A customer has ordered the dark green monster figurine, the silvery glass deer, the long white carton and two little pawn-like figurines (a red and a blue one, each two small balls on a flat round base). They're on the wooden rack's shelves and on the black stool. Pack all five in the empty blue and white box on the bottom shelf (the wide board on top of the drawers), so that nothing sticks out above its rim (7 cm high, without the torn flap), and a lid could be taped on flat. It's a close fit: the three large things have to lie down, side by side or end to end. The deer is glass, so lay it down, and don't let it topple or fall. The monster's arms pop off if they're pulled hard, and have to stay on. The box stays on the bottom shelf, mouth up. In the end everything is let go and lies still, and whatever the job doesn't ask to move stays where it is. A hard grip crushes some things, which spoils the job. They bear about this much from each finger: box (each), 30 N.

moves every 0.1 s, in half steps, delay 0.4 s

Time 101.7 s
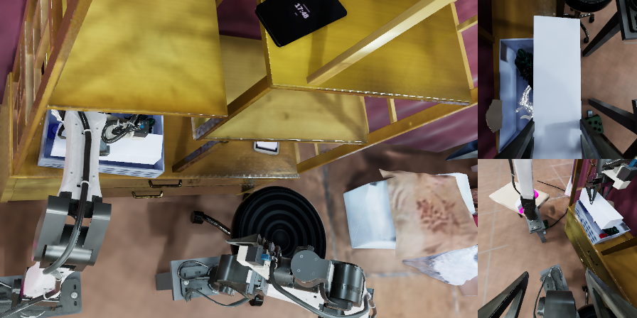C559 R616746271424563519525500597079 L555772335548588500503498400051

hold
hold
L507526490496500502500
L511552481492500506500
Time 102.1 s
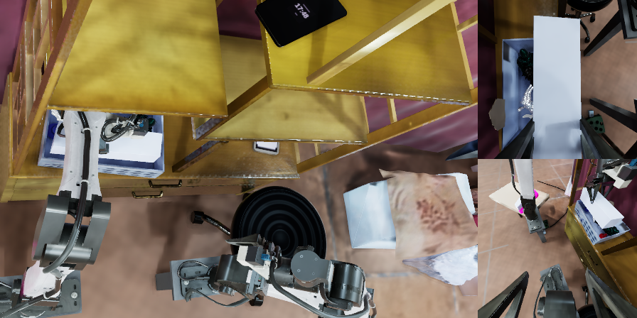C559 R616746271424563519525500597080 L555773335548588500502498400051

L513562475490500505500
L510560468486500505500
L511544475490500501500
L509534478494500502500
L509526480494500500500
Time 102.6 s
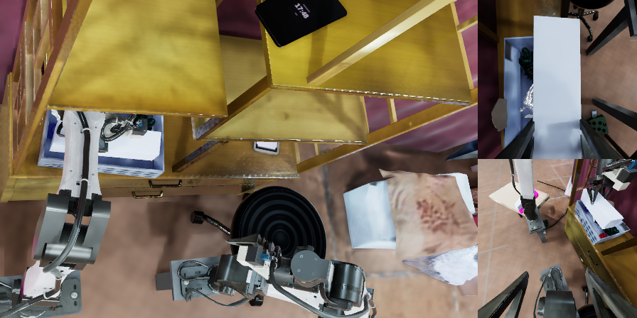C559 R616746271424563519525500597080 L555777336547588501503499400051

L511522481
L511518481
L511516481494500500500
L511514481494500500500
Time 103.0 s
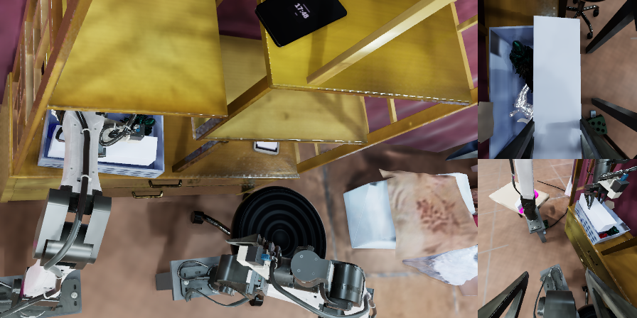C559 R616746271424563519525500597080 L555781335546589500503499400051

L511514481494500500500
L509508484
L505502488
L502500492
